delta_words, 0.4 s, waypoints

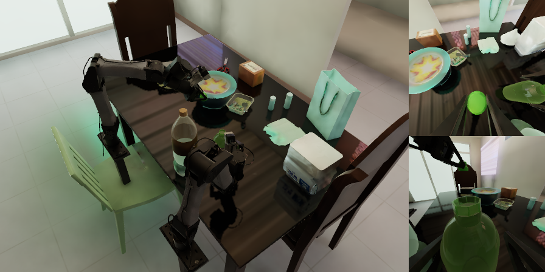R 81 899 827, -23 1 97, 97 2 23, 91. L -6 777 993, 74 63 24, 30 0 -95, 32. Camera 1038, 0 72 69, 100 0 0

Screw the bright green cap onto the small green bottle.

R left 1 down 2 near 2 tipleft 1 open 1 L up 1 tipaway 0 close 17
